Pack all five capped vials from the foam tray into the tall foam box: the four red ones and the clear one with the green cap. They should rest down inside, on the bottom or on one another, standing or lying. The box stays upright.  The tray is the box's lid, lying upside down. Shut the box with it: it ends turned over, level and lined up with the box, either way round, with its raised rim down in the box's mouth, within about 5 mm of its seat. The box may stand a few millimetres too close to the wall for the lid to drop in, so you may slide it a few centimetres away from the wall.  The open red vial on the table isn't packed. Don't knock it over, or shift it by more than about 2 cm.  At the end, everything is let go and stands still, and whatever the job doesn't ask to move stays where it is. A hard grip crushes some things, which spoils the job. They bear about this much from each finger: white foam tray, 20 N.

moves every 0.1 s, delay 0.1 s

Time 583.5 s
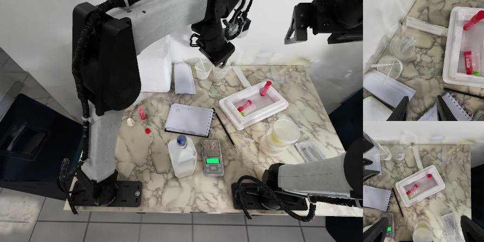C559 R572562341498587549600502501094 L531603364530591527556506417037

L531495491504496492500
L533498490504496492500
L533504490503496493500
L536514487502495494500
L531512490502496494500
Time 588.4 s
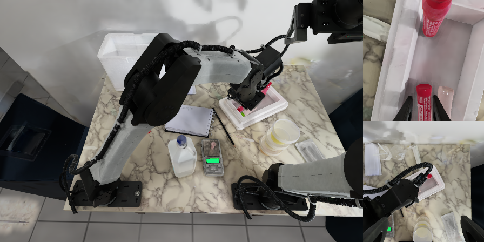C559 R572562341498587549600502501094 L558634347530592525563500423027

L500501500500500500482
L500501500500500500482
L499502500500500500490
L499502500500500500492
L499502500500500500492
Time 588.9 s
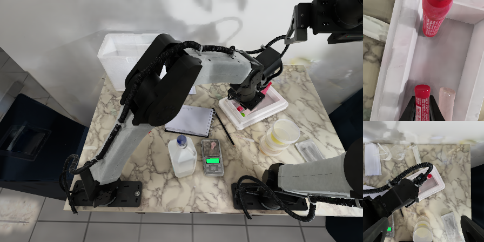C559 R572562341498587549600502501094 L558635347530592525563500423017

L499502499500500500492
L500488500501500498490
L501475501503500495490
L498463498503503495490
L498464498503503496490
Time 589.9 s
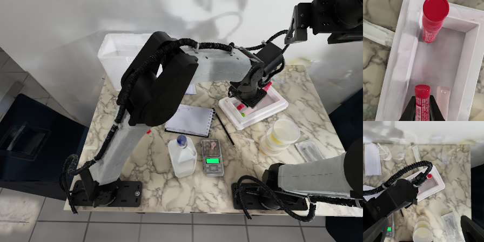C559 R572562341498587549600502501094 L559631347533591527563500423017

L496480497
L497486497
L497497497
L497506498
L498505499
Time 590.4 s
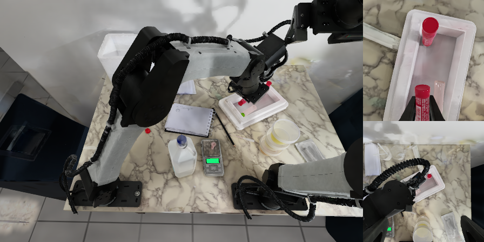C559 R572562341498587549600502501094 L558624347535589528562500422017

L500503499
L501502499
L501502500
L501502500
L501502500
L501502500
L501502500
hold
L500502500
L500502501
L500502501
R511500495500505500500 L490503496498505504490
R523500489500510500500 L481503491496511508490
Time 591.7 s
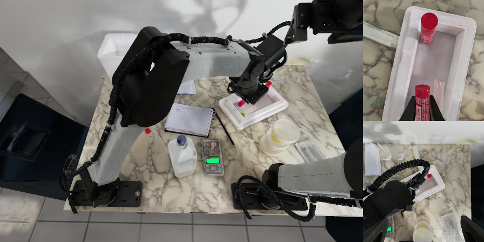C559 R572562341498587549600502501094 L558625347535590527562500421017

R531500486500513500500 L470495493497513510490
R531500485500513500500 L461484500498513510490
R528500486500512500500 L456473506500512508490
R517500489500508500500 L467471505501509505490
R517500490500508500500 L471467505502509503490
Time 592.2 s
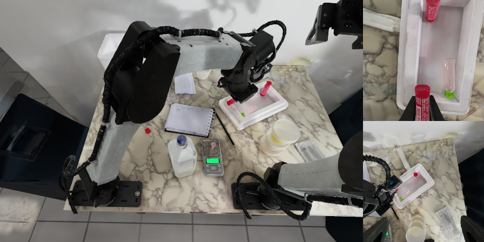C559 R585562337508587548598502482094 L546622348528594520551504414017

R519500490500508500500 L472468504502510503490
R525500489500511500500 L468465507502511504490
R519500492500508500500 L475468507502508502490
R509500496500504500500 L472466509502508502490
R503500499 L470464508502510502490
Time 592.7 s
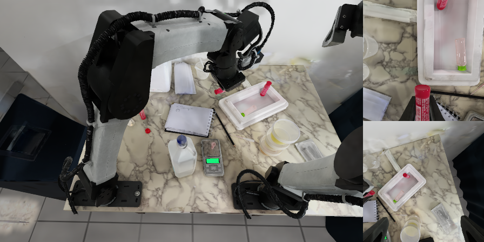C559 R592562334513587547596502472094 L536614351525595519543507410017

L465462509502511503490
L472466507502509502490
L471466507503509502490
L469468505502510503490
L464466507502511504490
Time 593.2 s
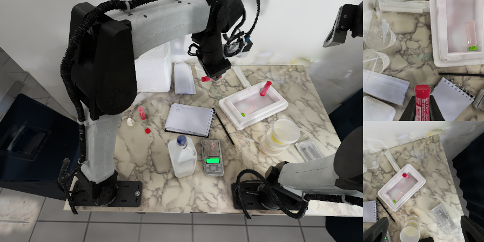C559 R592562334513587547596502472094 L526607355523596518535509407017

L471469506502509502490
L469469506502509502490
L467470504502511503490
L463468506502512503490
L470472504502509502490
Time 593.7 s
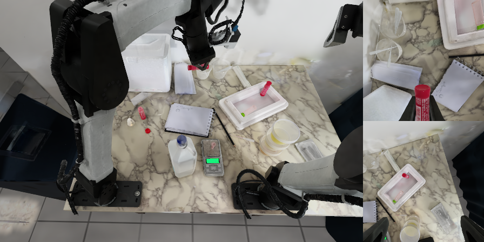C559 R593562334513587547596502471094 L513599361520596517524512404017

L469474505501509503490
L467476505501511503490
L463478508501512504490
L458484512500511504490
L458487513500511504490
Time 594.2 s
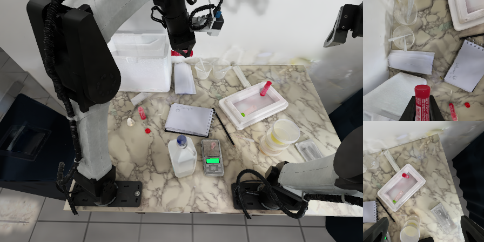C559 R593562334513587547596502471094 L499591367518596520515517403017

L460491514500511504490
L474499508498510504490
L474504508497509504490
L471506510497508503490
L464504514499508503490
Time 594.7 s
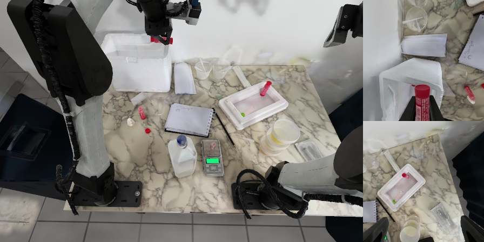C559 R593562334513587547596502471094 L487586372517596523507522403017

L469503511499506502490
L470505511499506502490
L471508512499507501490
L466511515499507501490
L473510512499505501490
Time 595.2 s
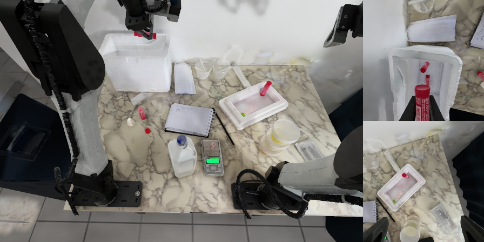C559 R593562334513587547596502471094 L473585378515596525501525403017

L471511514499504501490
L472512515500505501490
L469514517500505501490
L473513514500504501490
L476513514
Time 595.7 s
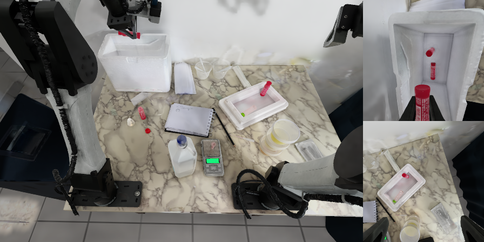C559 R593562334513587547596502471094 L459588383513596525499526403017

L483511514501503500490
L485510515
L486510515502502500490
L488510514
L491509512
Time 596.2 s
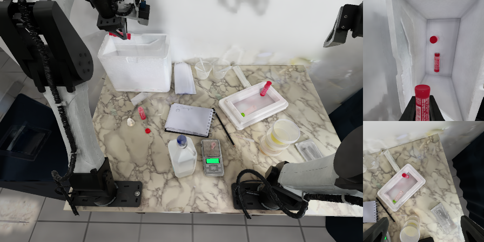C559 R593562334513587547596502471094 L451590386512596526497527404017

L493510510
L496511506
L498511503
L499512499499500499490
L500510497
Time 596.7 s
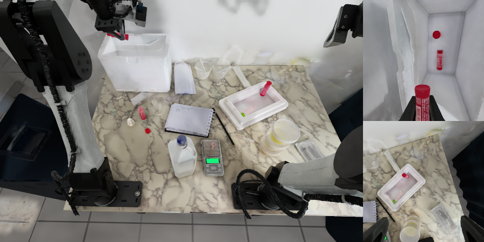C559 R593562334513587547596502471094 L449594387512596525496525403017

hold
L500493501503500499490
L500490501503500499490
L500490500503500499490
L500491499
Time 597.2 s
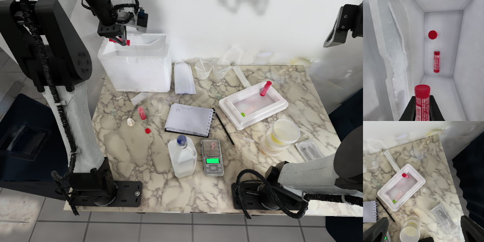C559 R593562334513587547596502471094 L449596387512597523496524403017

L499492500
L500496499
hold
L500504500
L500504500
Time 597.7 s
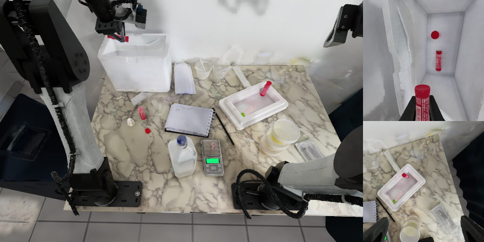C559 R593562334513587547596502471094 L449593387512596527496527404017

L500504500
L500504500
L500504500
L500504500
L500503500
L500503500
L500503501
L500503501
L500502501
L500502501
L499512507
L499522514501500500490
L499536513498499500490
L499548511495499499490
L499550509494499499490
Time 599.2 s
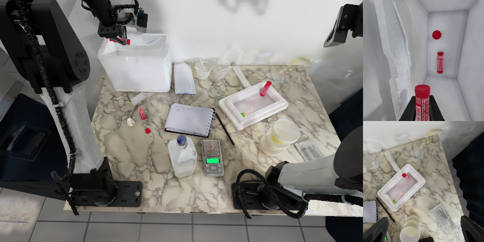C559 R593562334513587547596502471094 L449599388512596526496527404017

L498550506493499500490
L498549503493499500490
L499536502495499500490
L499534496494499500490
L498533491493499501490
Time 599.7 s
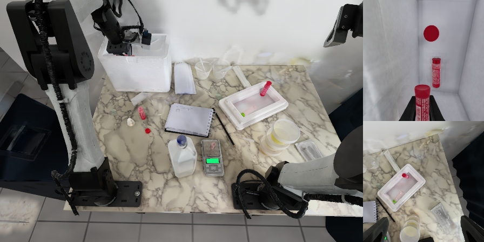C559 R593562334513587547596502471094 L449615389513598518496518402017

L499536487490500501490
L499537486488500500490
L499531491490500501490
L499525493492500501490
L499517494494500501490
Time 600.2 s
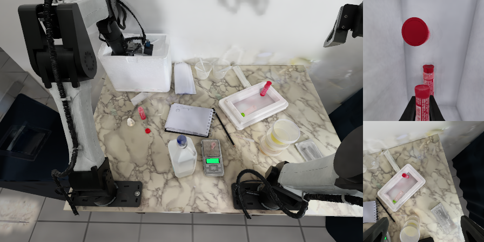C559 R593562334513587547596502471094 L449625386513599510496510401017

L499511495495500501490
L499509495496500501514
L499508495496500501512
L500493494497500500510
L501479492
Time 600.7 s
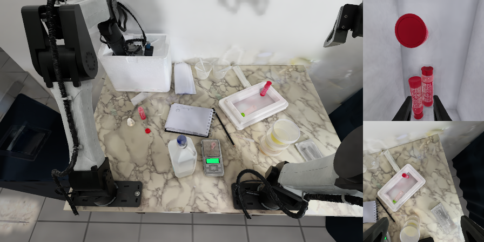C559 R593562334513587547596502471094 L449627386513599509496509400028

L501459495502499499500
L501442498506499499500
L503429491508496498500
L506414485511493497500
L506428484508494497500
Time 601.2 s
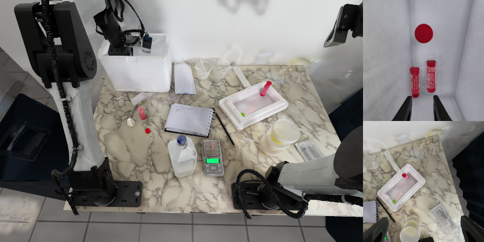C559 R593562334513587547596502471094 L449613387513598515498515401029

L517430483508492496500
L529435482506490495500
L542440482505486494509
L556438483506484494509
L557450485505484494505
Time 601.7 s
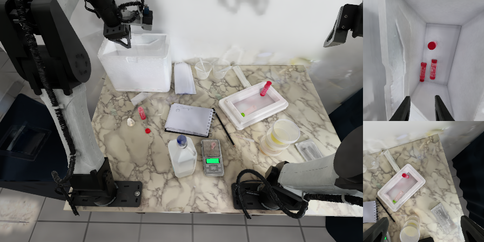C559 R593562334513587547596502471094 L457594385515596525507525403035

L550465487503483495500
L540477490501483497500
L537483493501483497500
L539486497502485496500
L541494498501486496500
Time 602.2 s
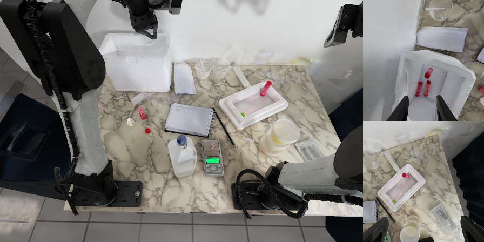C559 R593562334513587547596502471094 L478585382519594530521526406037

L532497500501488497500
L533498502501489497500
L536500502501489496500
L542500501502489496500
L537499501502490496500
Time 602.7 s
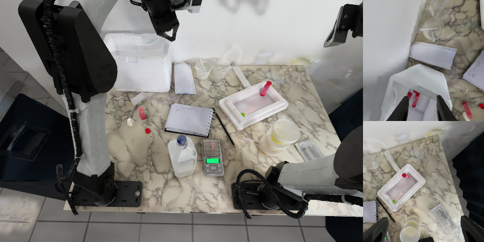C559 R593562334513587547596502471094 L493586378521593528531521407037

L536501500502490496500
L536504500502489496500
L541507497501489496500
L536508497501491497500
L535514495499491498500
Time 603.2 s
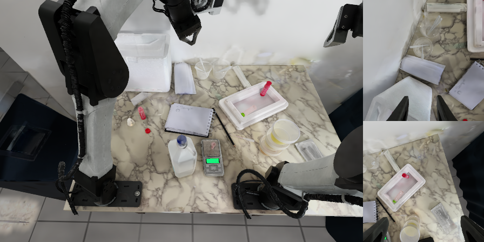C559 R593562334513587547596502471094 L508587374525593528538518409037

L533517495498490498500
L537521492498490498500
L532519494499492498500
L534518492499492498500
L535515493500491497500
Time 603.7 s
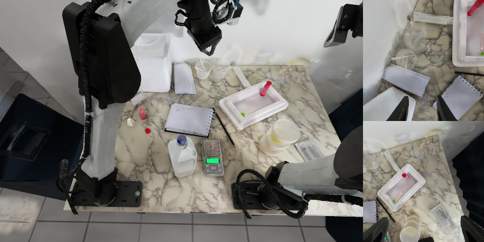C559 R593562334513587547596502471094 L522593368527593524543510410037

L540517491500491496500
L534516492501492497500
L533518492501493498500
L533519492501492498500
L537521489501492497500
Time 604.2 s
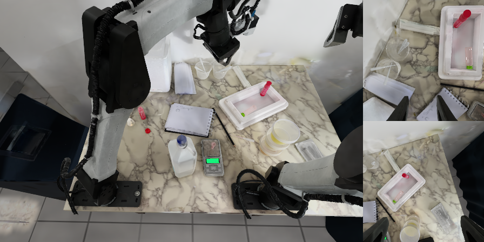C559 R593562334513587547596502471094 L533598362529593522547506412037

L532520490501493498500
L532521489500494498500
L532521489501493497500
L534524487500493497500
L529522488500494498500
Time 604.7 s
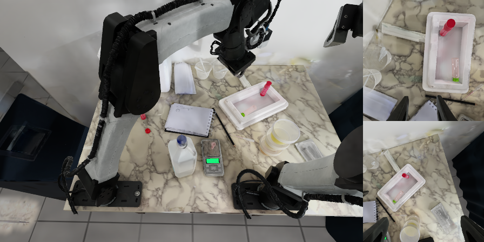C559 R593562334513587547596502471094 L544605355531593520550501414037

L530523488501495498500
L529525487501495498500
L529527485500495498500
L527525487501495498500
L523524490501495498500
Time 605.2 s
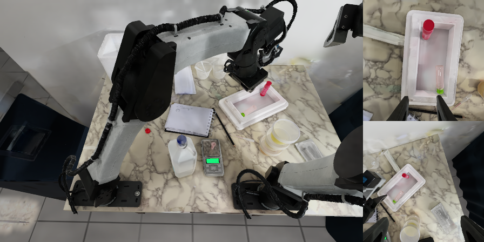C559 R593562334513587547596502471094 L554614347533593516552497414037

L519521494502495498500
L516519497502496498500
L515517498503496499500
L513515498503497499500
L512513498503497500500
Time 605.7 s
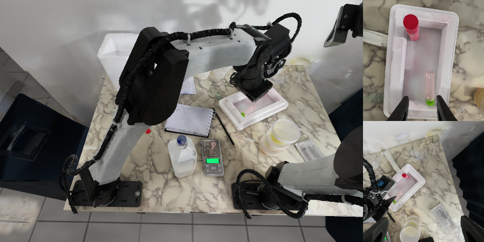C559 R593562334513587547596502471094 L559620343534593515553494415037

L510513498502497500500
L510513498502497500500
L510512499503497500500
L508512499503498500500
L507511500503498501500
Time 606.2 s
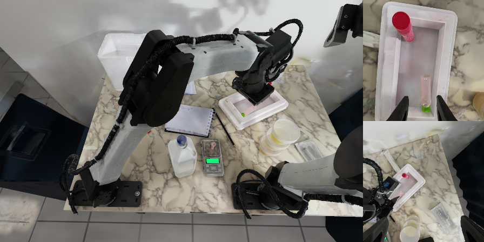C559 R593562334513587547596502471094 L561623342534593515553494416037

L506510501503498501500
L506507502503497501500
L506505502503497500500
L506504502503498500500
L506503502503498500500
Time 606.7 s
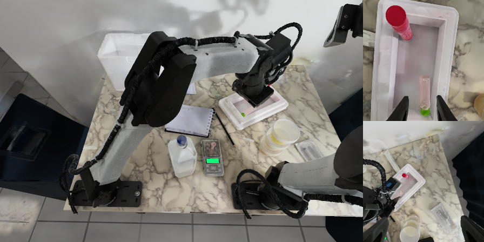C559 R593562334513587547596502471094 L561625342534593514554494416037

L505503502503498500500
L504502502
L502499503
L501498503
hold
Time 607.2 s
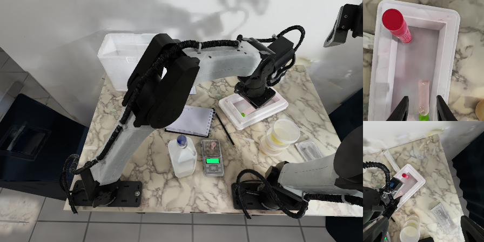C559 R593562334513587547596502471094 L562626342533593517555496417037

hold
hold
L499504500499500501487
L499509499499500502487
L498513499498500503492
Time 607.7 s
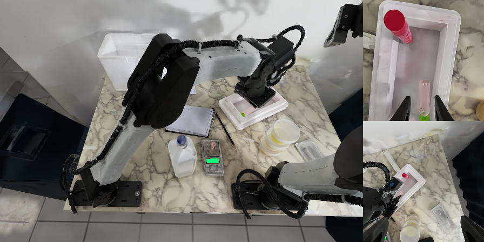C559 R593562334513587547596502471094 L562627342533593517555496417029

L498515499498500503500
L499515499498501503500
L499514499
L500511500499500501506
L501509500499500501506
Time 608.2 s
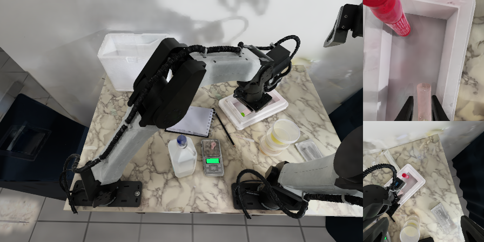C559 R593562334513587547596502471094 L562633342529594515556496417025

L500507500
L499505499
L500501500500501500479
L501499500500501500479
L500499499500501500489
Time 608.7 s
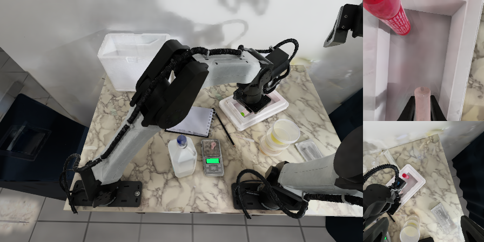C559 R593562334513587547596502471094 L562635342528595515556496417017

L500499499500501500492
L500499499500501500492
L500499499500501500492
L501486500501500498490
L503473501503500495490
L502460500504502494490
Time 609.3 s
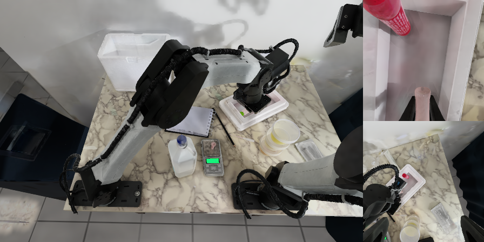C559 R593562334513587547596502471094 L562635342528595515556496417017

L501447499505504492490
L488435502504507492490
L475427503502510493490
L457430507501512497490
L444438512501512500490
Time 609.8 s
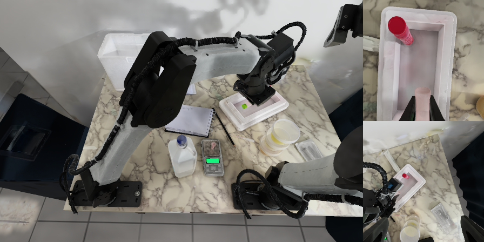C559 R593562334513587547596502471094 L561621343535592518551498414017

L435448513501513503490
L433453510501515504490
L436451508502516504490
L439449508503517503490
L444453506503517503490
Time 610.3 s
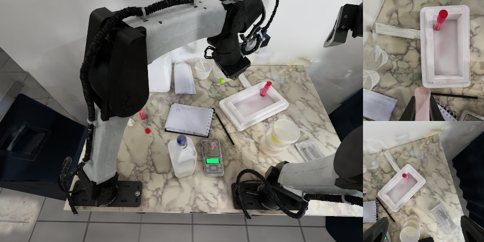C559 R593562334513587547596502471094 L539604354533592519541504409017

L451456504503516502490
L454459500502515501490
L468467494501512500490
L468467494501512500490
L465466496502512500490
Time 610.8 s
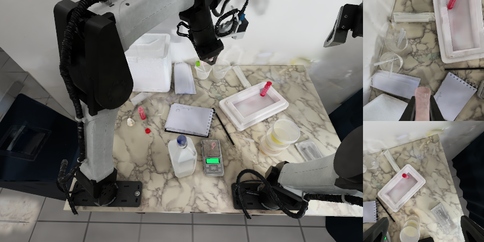C559 R593562334513587547596502471094 L521596361530594518528509404017

L459463500503513500490
L466468498502510499490
L465470497502510499490
L465472496502512499490
L461471499502513500490
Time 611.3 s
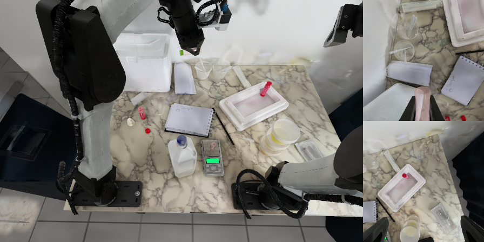C559 R593562334513587547596502471094 L509591366528594519520513403017

L457472504503512500490
L456477506503511500490
L458487505501512501490
L472492498498510500490
L473493499499510500490
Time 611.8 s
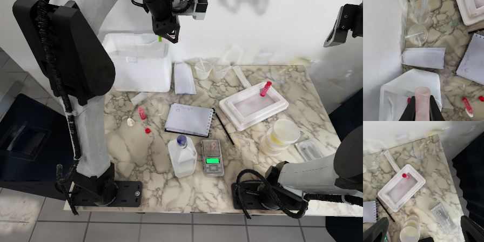C559 R593562334513587547596502471094 L493584374526594523510521403017

L470498501498509500490
L463499505499509500490
L470499503498507499490
L470501502499507499490
L471503501498507498490
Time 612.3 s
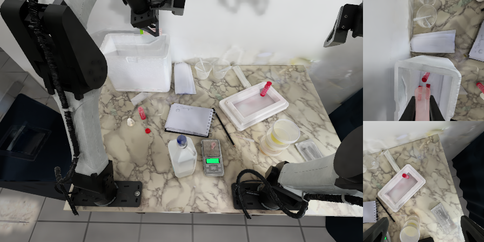C559 R593562334513587547596502471094 L479583379524594526504526403017

L466504503499507498490
L473505501498506498490
L472506502498505499490
L472507502498505499490
L469508504498505499490
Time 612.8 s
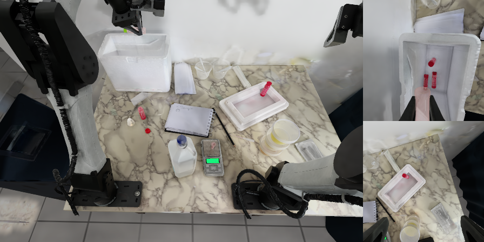C559 R593562334513587547596502471094 L465585384522594527499528404017

L474506501498504498490
L477507503499503498490
L485507502499504497490
L487508504500503497490
L488509505500503497490
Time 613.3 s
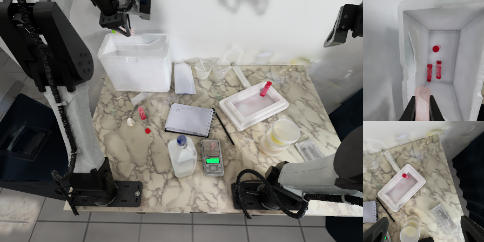C559 R593562334513587547596502471094 L455588387520594527498528404017

L490506505500502497490
L495508501499502496490
L500509498498502496490
L502509496498502496490
L502510493497502496490
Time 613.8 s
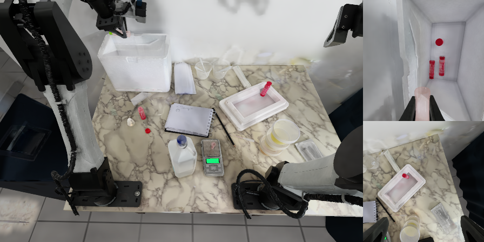C559 R593562334513587547596502471094 L451592389519594527497528404017

L502509492497501496490
L502505493498501496490
L502500493499501495490
L502496494500501495490
L502495493500501496490
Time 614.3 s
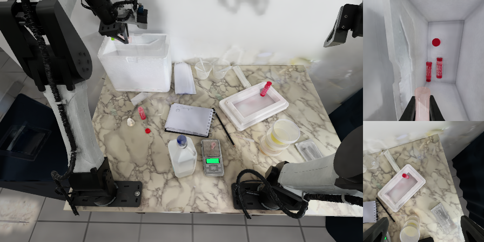C559 R593562334513587547596502471094 L451596388519595525496526403017

L502494493500501496490
L502494492500501496490
L502493492500501496490
L502492493500501496490
L502488495501500497490
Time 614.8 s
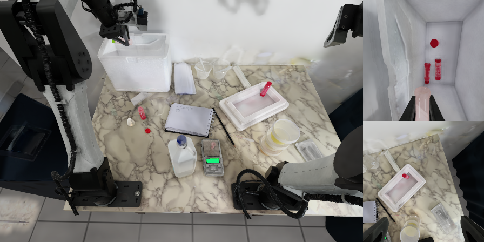C559 R593562334513587547596502471094 L452597388521595523497524403017

L502489496
L502491497
L501495498
L500499498
hold
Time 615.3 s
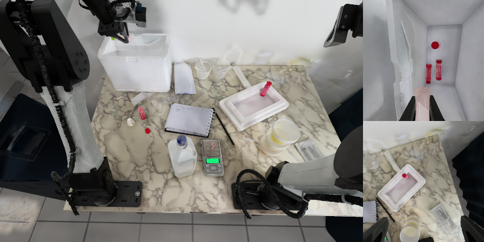C559 R593562334513587547596502471094 L452594388523594525497527404017

hold
hold
hold
hold
hold
